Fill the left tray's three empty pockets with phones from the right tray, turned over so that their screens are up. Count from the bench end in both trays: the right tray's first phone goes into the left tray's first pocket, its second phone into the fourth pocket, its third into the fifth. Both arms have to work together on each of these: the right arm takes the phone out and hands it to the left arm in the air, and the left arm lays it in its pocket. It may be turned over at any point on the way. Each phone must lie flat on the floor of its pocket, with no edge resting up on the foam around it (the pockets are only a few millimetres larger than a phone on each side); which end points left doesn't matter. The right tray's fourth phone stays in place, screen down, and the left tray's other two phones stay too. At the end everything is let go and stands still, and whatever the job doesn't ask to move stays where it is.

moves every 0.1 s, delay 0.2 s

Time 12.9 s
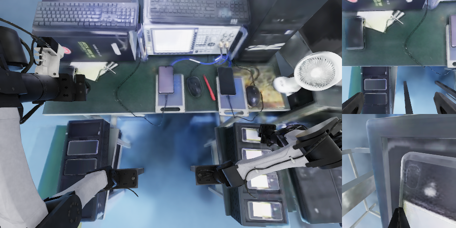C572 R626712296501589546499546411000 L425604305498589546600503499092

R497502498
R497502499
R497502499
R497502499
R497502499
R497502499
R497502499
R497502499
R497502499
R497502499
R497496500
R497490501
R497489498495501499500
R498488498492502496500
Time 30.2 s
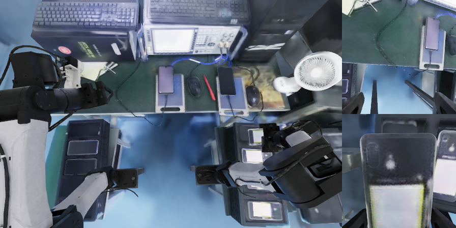C572 R611682281512596525509524403080 L440618305524585546594468509092

R463463511516489508490 L524499507510495485500
R462463512517489508490 L524499509511495484500
R462463513517490508490 L523499508510495485500
R460462514518490508490 L524498508511495484500
R458463516518489509490 L524497509511496484500
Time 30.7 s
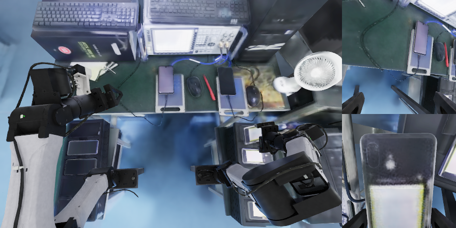C572 R599671284500591541518540410080 L448624305533578553588454514092

R458464516518489509490 L523497508511496484500
R456466518518489509490 L524496509512497484500
R453467521519488510490 L525495509512498483500
R454469521518488509490 L524494509512499484500
R455470523519489510490 L524493509512499483500
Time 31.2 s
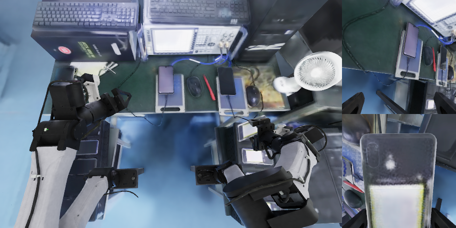C572 R587662287487583555523556421080 L455629306541569560579440515092

R454471524519489511490 L524492509512500483500
R457473523518491511490 L523491507512501484500
R457473524518491512490 L524490508512502483500
R458473527520491512490 L525489507512504483500
R462472528520491510490 L524489506512504483500
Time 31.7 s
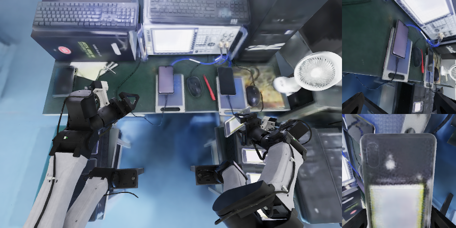C572 R569657293470572563528569434080 L463634307550558565567427514092

R462471529520491511490 L523487506511506483500
R463469530521490511490 L524486506511507483500
R466470528521491510490 L523486505510507484500
R464468527521490511490 L524489504509509484500
R462465527522488511490 L523491503507510483500
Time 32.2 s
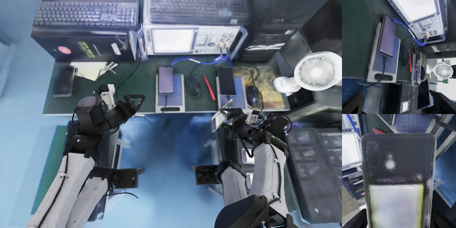C572 R553656300453559565526580447080 L470637308560545566554416508092

R466464525521489510490 L521489502507509485500
R464463522522487510490 L522488501507511484500
R462462520521486511490 L522487500507512484500
R465464517520487510490 L520488500506511486500
R462463512520486511490 L519488498506512486500
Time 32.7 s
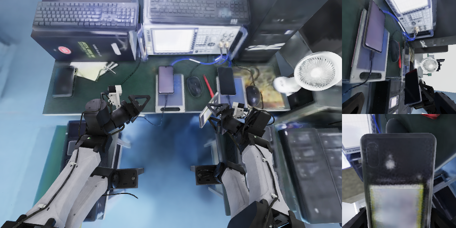C572 R539653305438545565523589461080 L476639309571533562540408503092

R460462508521485511490 L520486497506513485500
R463462506520486510490 L518488497506512487500
R462460502520485511490 L518487496505512487500
R461459499521484511490 L518485495505513486500
R462461497520485510490 L516486494505513487500
